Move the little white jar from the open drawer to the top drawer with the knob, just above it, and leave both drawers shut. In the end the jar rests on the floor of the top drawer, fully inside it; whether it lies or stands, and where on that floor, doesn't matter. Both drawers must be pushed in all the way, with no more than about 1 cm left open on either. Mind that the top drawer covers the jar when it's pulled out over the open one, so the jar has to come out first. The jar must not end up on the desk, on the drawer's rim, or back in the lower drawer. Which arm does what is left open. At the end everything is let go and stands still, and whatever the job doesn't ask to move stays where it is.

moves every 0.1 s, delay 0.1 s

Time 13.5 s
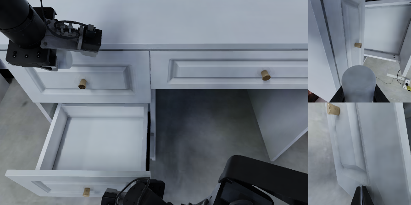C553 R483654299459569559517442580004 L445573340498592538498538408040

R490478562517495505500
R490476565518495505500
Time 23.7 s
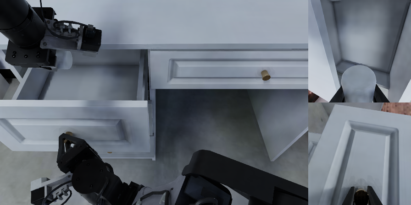C553 R443611314434513574481402500021 L445573339498592538498538408040

R500498470498496499490
R500498472498496499490
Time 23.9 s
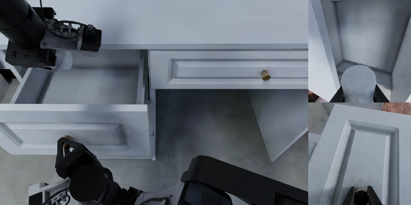C553 R443611311435513575481402500021 L445573339498592538498538408040

R500498476498496499490
R500498477498495499490
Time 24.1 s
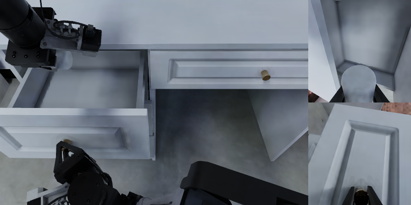C553 R443611309435513575481402500021 L445573339498592538498538408040

R500498477498495499490
R500498476498495499490
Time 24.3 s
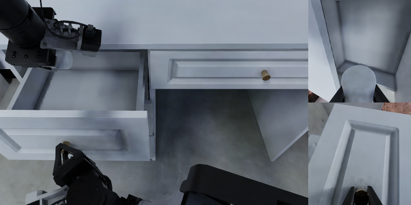C553 R443611308435513575481402500021 L445573339498592538498538408040

R500498476498495499490
R500498479498495499490
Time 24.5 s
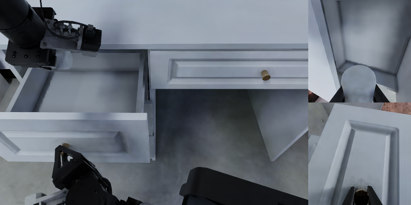C553 R443611307435513575481402500021 L445573339498592538498538408040

R500498482498495499490
R500498484498495499490
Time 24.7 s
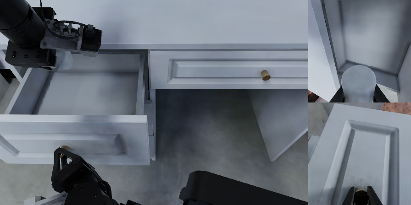C553 R443611306435513575481402500021 L445573339498592538498538408040

R499498485498495499490
R500498486498496499490
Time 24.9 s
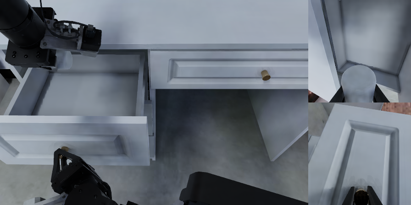C553 R443611305435513575481402500021 L445573339498592538498538408040

R499498491498496499490
R499498496498497499490
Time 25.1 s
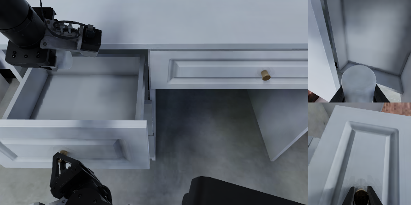C553 R443611303434514574481402501021 L445573339498592538498538408040

R499497498
R499497499
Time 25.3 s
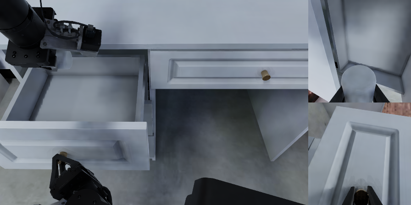C553 R443611302433515573480402501021 L445573339498592538498538408040

R500497500
R499497500
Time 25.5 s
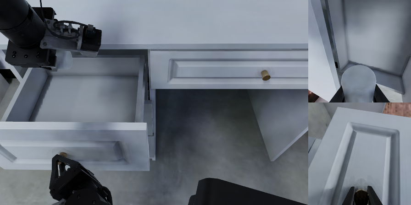C553 R443611301433516572479402502021 L445573339498592538498538408040

R500497501
R499497501
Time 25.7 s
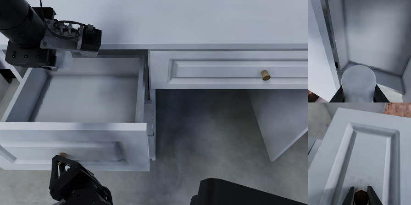C553 R443611301432516572479402502021 L445573339498592538498538408040

R500497501
R500497501 L500507500
R500497501 L500515500498500500490
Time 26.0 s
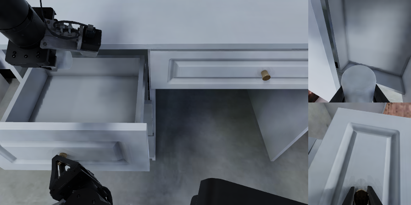C553 R443611301432516572479402502021 L445574339498593538498538407040

R500498501 L500527501497500499490
R500498501 L500530505499500499490
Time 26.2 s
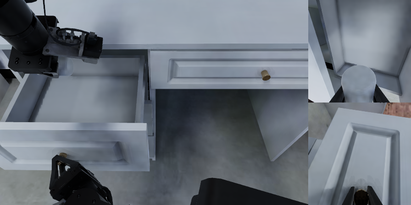C553 R443612301432516572479402502021 L444578338498594533498533406040

R500497501 L500535507500500499490
R500498501 L501534509502500499490
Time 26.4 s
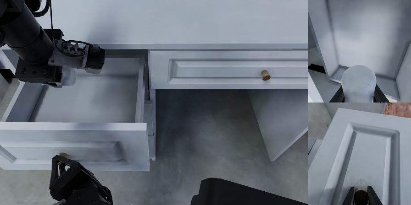C553 R443612301432516571479402502021 L444585336497596528498528404040

R500498501 L501530511504500499490
R499497501 L501529512505500499490
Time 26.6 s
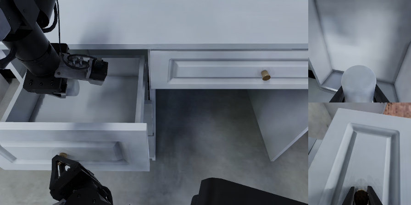C553 R443612301432516571479402502021 L444593336497597524498524403040

R500498501 L501530513506500499490
R500498501 L501531513505500499490
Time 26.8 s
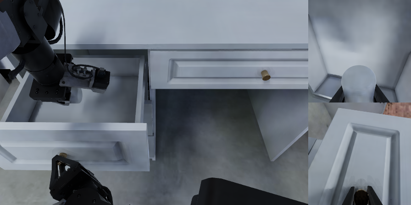C553 R443612301432516571479402502021 L444600335497597522497522403040

R500498501 L501532513506500499490
R499498501 L501533514506500499490
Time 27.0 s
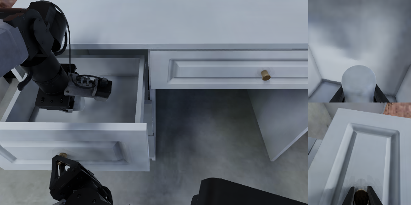C553 R443612301432516571479402502021 L444606335497598521497521402040

R500498501 L502527514506500499490
R499498501 L502523514506500499490
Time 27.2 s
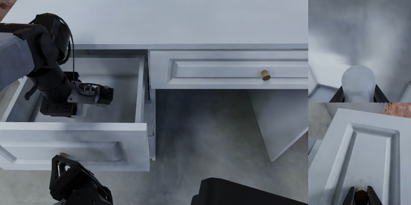C553 R443612301432516571479402502021 L444612335497598521497521402040

R499498501 L502523515505500499490
R499498500 L502524512504500499490
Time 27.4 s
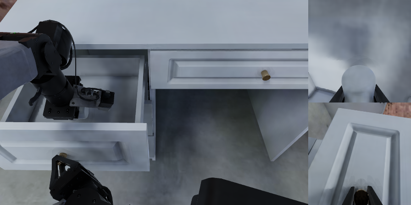C553 R443612301432516571479402502021 L444615336497597523497523403040

R499498500 L502522511503500499490
R499498500 L502520510
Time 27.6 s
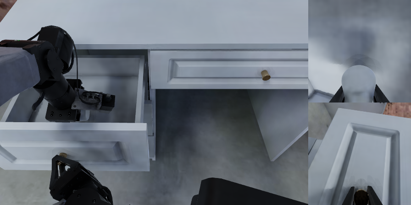C553 R443612301432516571479402502021 L444618336497597524497524403040

R500498501 L502518510
R500498501 L502514508501500499519
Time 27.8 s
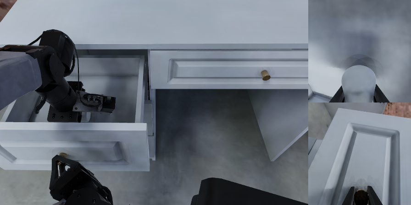C553 R443612301432516571479402502021 L444620336497597525497525403040

R499498501 L502511507501500499519
R499498500 L502509506500500499517
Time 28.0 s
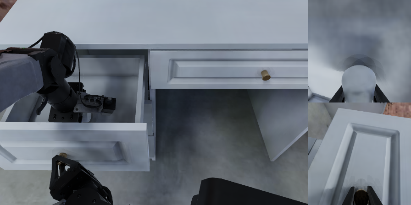C553 R443612301432516571479402502021 L444621337497597526497525403049

R499498500 L502509505
R499498500 L501509505
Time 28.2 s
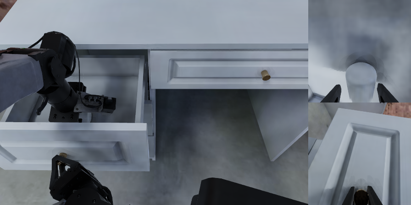C553 R443612301432516571479402502021 L444621337497597526497526403057

R500498501 L502509505
R500498501 L502499504
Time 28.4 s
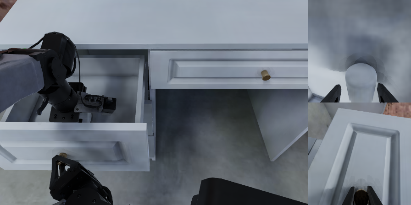C553 R443612301432516571479402502021 L444622337497597525497525403057

R499498500 L502486503
R499498500 L501466503502500499500
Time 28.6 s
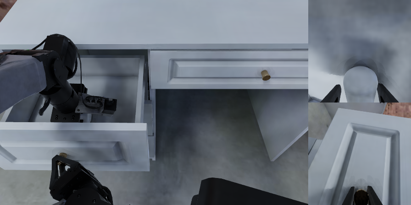C553 R443612301432516571479402502021 L444623338497597525497525403057

R499498500 L502449503
R500498501 L502433499503500499500
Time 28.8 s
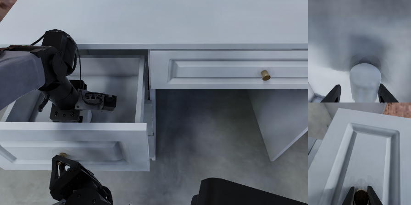C553 R443612301432516571479402502021 L444619340497596527497526404057

R500498501 L501423493503500499500
R500498501 L501416488503500499500
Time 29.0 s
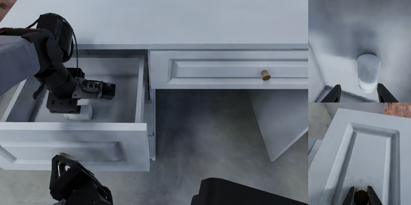C553 R443612301432516571479402502021 L444611342497596529497529404057

R499498500 L501413484504500499500
R499498500 L501420482504500499500
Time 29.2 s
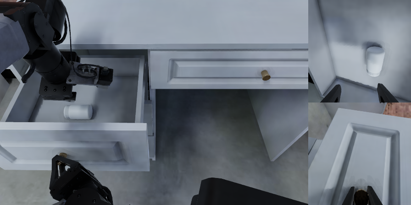C553 R443612301432516571479402502021 L445598344498594533497533406057

R499498500 L500430479503500499500
L500446478502500499500
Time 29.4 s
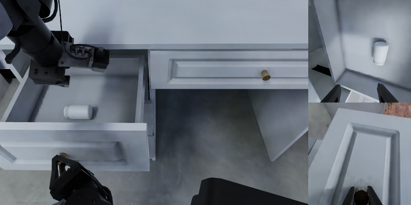C553 R443612301432516571479402502021 L445586345498593538498538407057

R499498500 L500458480501500500500
L500476481
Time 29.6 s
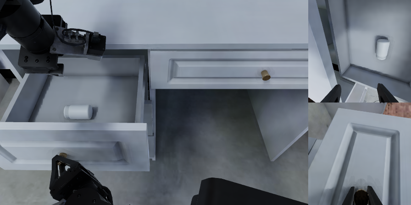C553 R443612301432516571479402502021 L445578344498592540498540408057

L499484484
R500498501 L499490487
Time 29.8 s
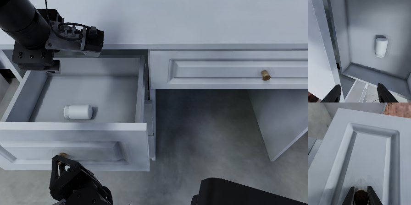C553 R443612301432516571479402502021 L445576342498592540498540408057

R500498501 L500490489
L500489491
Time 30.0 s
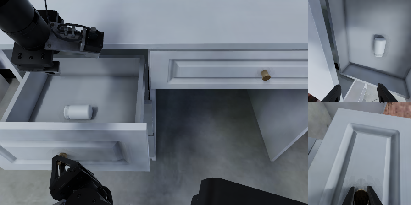C553 R443612301432516571479402502021 L445576342498592539498539408057

R499498500 L500489492
L500490494
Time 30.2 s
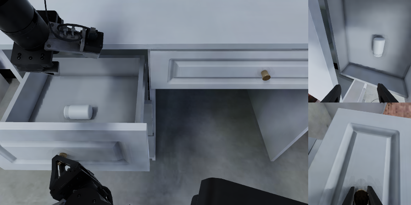C553 R443612301432516571479402502021 L445576341498592538498538408057

L500492495
R500498501 L500493496
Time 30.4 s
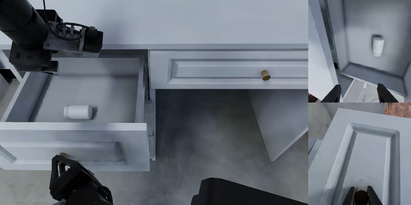C553 R443612301432516571479402502021 L445575341498592538498538407057

L500494497
L500495499
